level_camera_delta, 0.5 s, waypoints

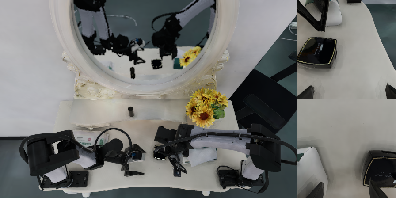R 133 873 201, -1 100 -1, -100 -1 4, 58. L -15 893 159, 88 46 -11, -11 -4 -99, 92. Camera 928, 1 87 49, 100 -1 0

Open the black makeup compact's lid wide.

R433484511505512500529 L500500500500500500501
